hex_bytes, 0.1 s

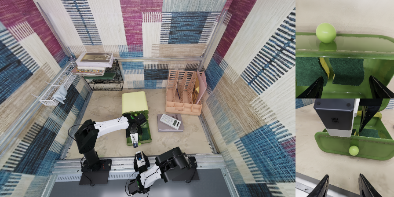R -64 841 171, -30 34 89, 95 -1 32, 46. L -105 831 314, 0 100 4, -98 1 -19, 77. Camera 893, 0 77 64, 100 0 0

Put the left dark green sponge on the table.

8008008008008008007EF7FE80183C8077FD7F025A
